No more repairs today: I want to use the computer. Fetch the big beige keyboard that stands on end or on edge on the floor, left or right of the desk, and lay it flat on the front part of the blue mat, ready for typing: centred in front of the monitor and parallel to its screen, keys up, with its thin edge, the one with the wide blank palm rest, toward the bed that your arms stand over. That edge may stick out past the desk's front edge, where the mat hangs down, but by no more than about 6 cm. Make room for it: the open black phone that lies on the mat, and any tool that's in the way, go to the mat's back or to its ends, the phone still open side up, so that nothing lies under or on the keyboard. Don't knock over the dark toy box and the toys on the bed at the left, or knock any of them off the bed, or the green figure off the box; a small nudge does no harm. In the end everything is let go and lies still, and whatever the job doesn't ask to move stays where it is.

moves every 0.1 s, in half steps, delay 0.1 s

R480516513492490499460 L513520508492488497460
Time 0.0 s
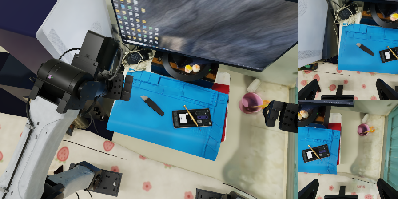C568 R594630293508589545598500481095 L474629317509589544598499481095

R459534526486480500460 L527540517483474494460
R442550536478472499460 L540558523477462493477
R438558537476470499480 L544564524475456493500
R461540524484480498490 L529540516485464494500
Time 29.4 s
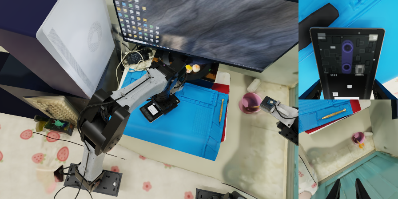C568 R604647293510592538558464573026 L510692324501600497564497423080

L428458536513456494500
L438458531511462494500
L431460530511460494500
L427464530514458496500
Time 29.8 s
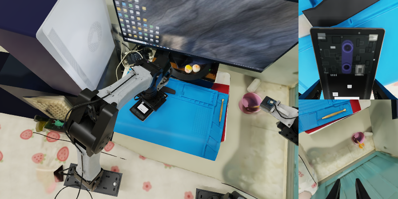C568 R604647293510592538558464573026 L499692327501600499577498436080

L437464523514464496500
L433466525514460496500
L429470528516456496500
L439470527516462496500
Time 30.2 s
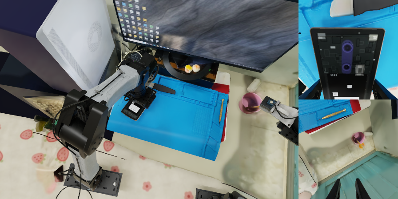C568 R604647293510592538558464573026 L489694329501600500587499451080

L439478527516462498500
L447482526516466498500
L451484523514468498500
L455482524516472498500
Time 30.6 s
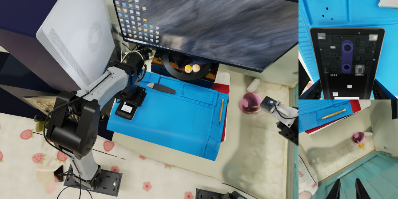C568 R604647293510592538558464573026 L479697330501600501594500466080

L469472524516480498500
L483476521514486498500
L488480518512490498500
L490486514510492499500
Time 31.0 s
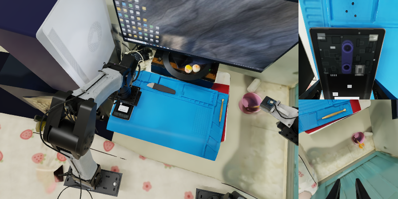C568 R604647293510592538558464573026 L477698331501600503596500471080

L489490512510494499500
L489494510508494501500
L489496510506494501500
L489500510506494501500
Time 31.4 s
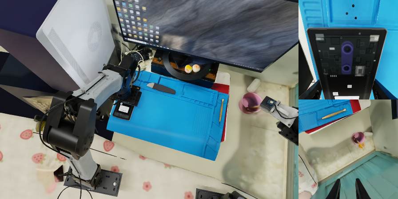C568 R604647293510592538558464573026 L477700331502600505596500471080

L489500508504494501500
L489498508504494501500
L489498510504494501500
L489498508504494501500
L489498508504494501500
L489498508504494501500
L489498508504494501500
L489498508504494501500
L489498508504494501500
L489498508504494501500
L489498508504494501500
L489498508504494501500
L489498508504494501500
L489498508504494501500
L489498508504494501515
L489498508504494501515
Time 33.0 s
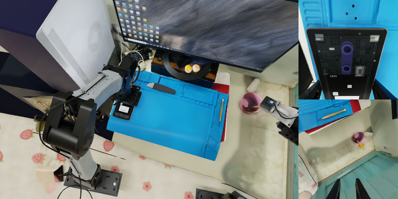C568 R604647293510592538558464573026 L477700331502600505596499471084

L489494508504494501510
L489492508502494502500
L492480503
L494468501
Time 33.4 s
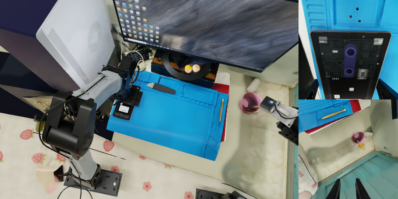C568 R604647293510592538558464573026 L476700332502600507596500473094

L496454501
L497440505
L497434508
L497434506
